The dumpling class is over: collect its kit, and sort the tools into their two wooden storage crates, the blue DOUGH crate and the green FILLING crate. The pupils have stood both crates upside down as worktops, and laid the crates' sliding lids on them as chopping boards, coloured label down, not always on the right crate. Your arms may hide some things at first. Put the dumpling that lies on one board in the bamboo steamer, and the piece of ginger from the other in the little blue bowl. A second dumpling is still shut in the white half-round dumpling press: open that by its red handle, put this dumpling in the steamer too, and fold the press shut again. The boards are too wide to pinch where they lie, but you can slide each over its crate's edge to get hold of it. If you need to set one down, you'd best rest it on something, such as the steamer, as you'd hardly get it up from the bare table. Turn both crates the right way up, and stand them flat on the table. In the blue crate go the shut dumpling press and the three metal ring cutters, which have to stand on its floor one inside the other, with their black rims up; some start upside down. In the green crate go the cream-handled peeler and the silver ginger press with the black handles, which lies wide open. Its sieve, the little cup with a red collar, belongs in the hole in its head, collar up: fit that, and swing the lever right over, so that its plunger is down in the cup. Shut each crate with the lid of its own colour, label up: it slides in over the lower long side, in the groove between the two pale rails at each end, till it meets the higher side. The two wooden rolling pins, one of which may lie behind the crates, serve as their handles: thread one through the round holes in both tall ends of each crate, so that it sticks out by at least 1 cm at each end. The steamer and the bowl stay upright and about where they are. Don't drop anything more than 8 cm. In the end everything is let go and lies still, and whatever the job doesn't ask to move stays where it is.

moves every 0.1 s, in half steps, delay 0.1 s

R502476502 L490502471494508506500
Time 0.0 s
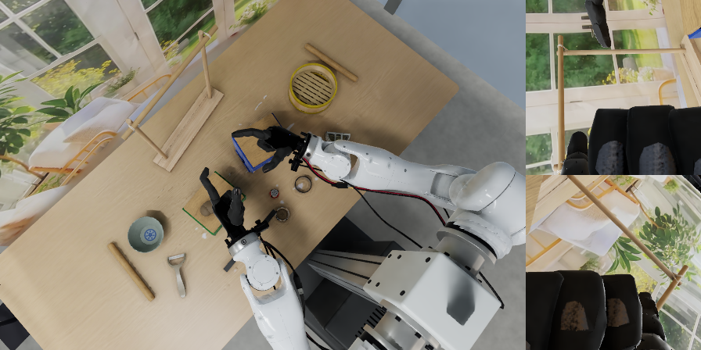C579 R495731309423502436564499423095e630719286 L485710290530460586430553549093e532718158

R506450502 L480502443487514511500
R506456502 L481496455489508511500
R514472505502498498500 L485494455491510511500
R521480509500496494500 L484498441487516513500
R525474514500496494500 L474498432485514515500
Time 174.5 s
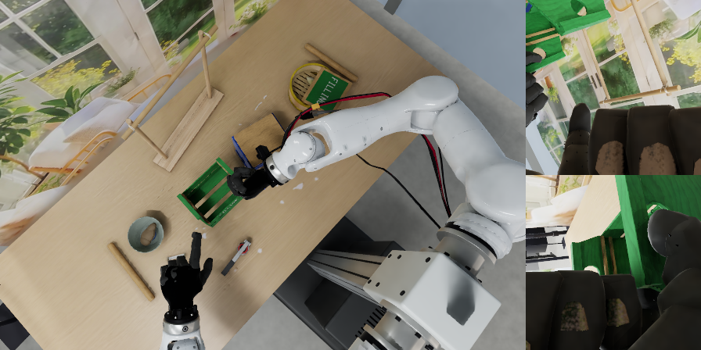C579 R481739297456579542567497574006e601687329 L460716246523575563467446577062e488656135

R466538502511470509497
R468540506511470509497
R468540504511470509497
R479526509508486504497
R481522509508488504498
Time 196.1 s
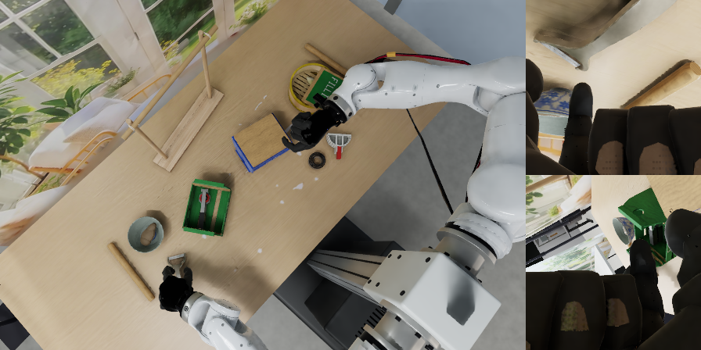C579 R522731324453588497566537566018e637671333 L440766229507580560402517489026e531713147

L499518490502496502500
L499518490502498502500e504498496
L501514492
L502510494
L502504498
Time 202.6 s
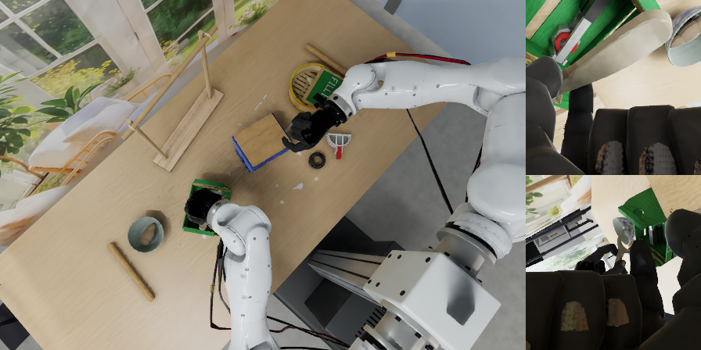C579 R522731324453588497566537566018e637671333 L466741279520597512404516525010e498712181

hold
hold
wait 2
L500516504500498502494
L501532510500494502494
L506556506
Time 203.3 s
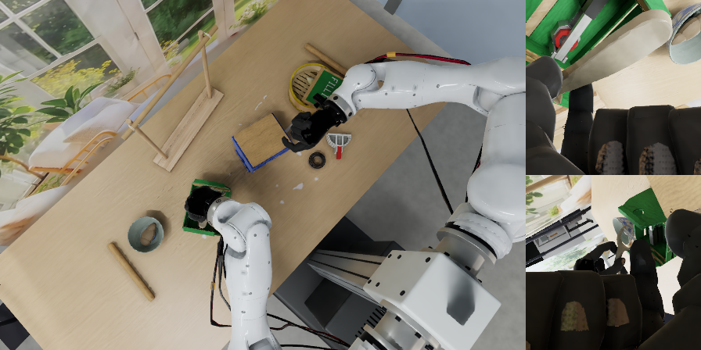C579 R522731324453588497566537566018e637671333 L465744281518598512404515523010e499712183

L502570500
L500554494
L502554496
L502556502
L504556496
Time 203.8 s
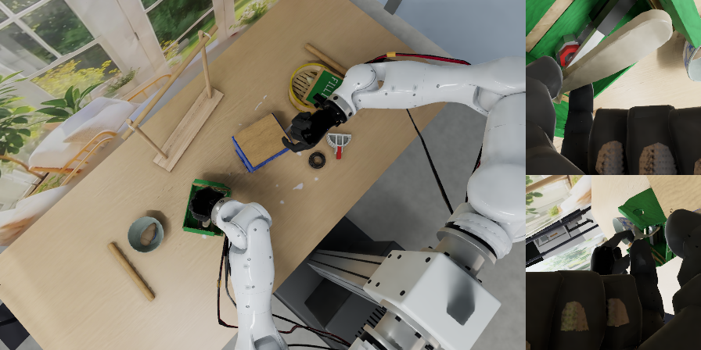C579 R522731324453588497566537566018e637671333 L465758281518598512404515523010e503715182

L502542498504500498494
L502536502508500499494
L502526498
L500522498504500498494
L500520502506500498494
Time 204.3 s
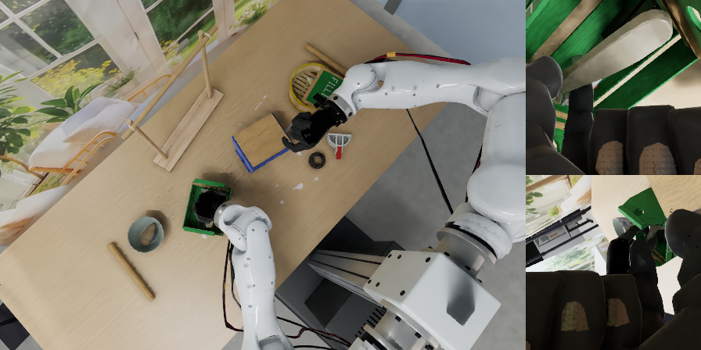C579 R522731324453588497566537566018e637671333 L465766282519597517404514524010e507717181

L500522498504498498494
L500516500
L500514498508500497494
L500514496516500497494
L497516490516498497494
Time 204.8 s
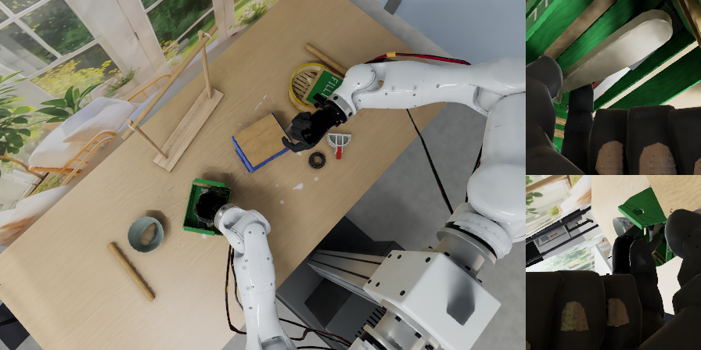C579 R522731324453588497566537566018e637671333 L466770282520595524404514525010e509718179

L499516490516498497494
L496508494508500499494
L499504492
L496500498
hold
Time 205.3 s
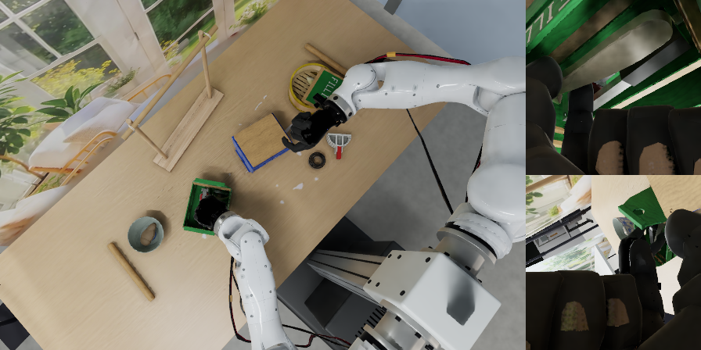C579 R522731324453588497566537566018e637671333 L466772281522593530404514526010e511718175

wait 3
R510500507486508501500 L498500498500500500514
R519500515472516504500 L500500498500500500511
R527506522468520504500 L500470500500500500507
R527506522468522504500 L502442500
R527504520470520504500 L499418508
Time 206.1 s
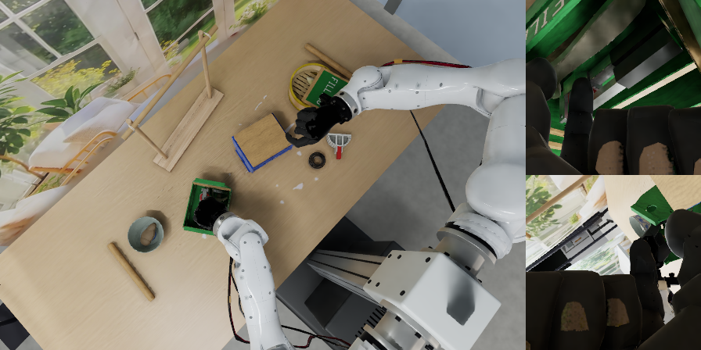C579 R526731327449584484571552546018e640671331 L465768280522593529404515525015e510718175

R527506520470520502500 L501414508
R517506513482512501500 L502442506
R517504511482512503500 L502472506
R521500517472518504500 L502494502
R527506520468520502500 L502494502
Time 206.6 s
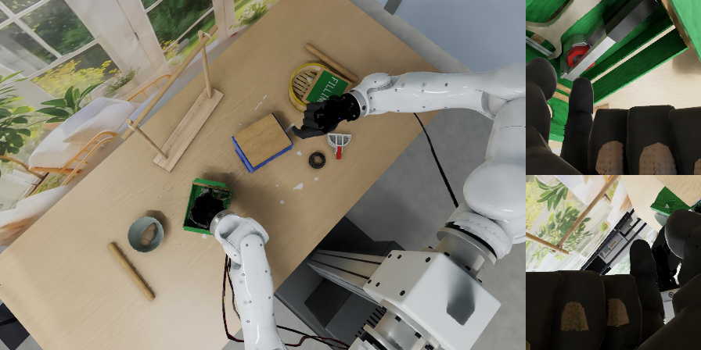C579 R531731331443577472574563522018e643672330 L465757280522593529404515525015e507716174

R527506520468520504500 L502494502
R525506518468520504500 L502496502
R525508520470522502500
R525508518470522502500
R525506516468520502500
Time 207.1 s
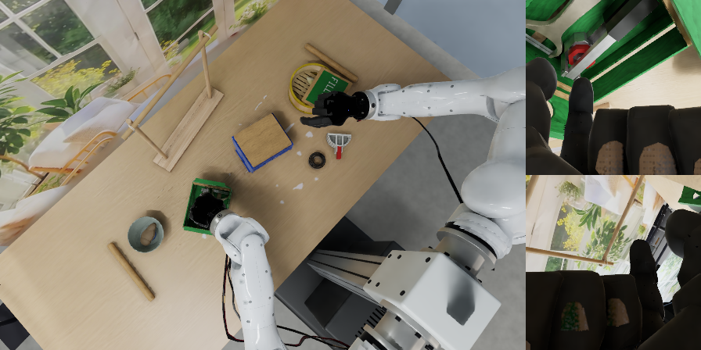C579 R537731337432563462572567484018e646673328 L465757281522593530404514525015e507716174

R523508513468520502500
R521508515468520502500
R521508513468520502500
R521508515470522500500
R519508513470522500500
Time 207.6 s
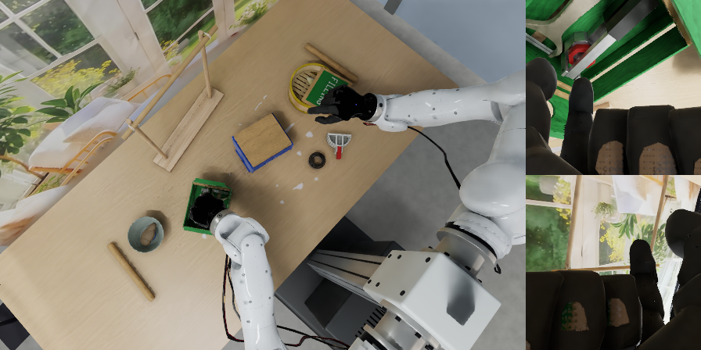C579 R542733342424552460565560454018e649672326 L465757281522593530404514525015e507716174

R519508515468522500500
R517508515468522500500
R517508515470522500500
R515508515470522498500
R515508517470522498500
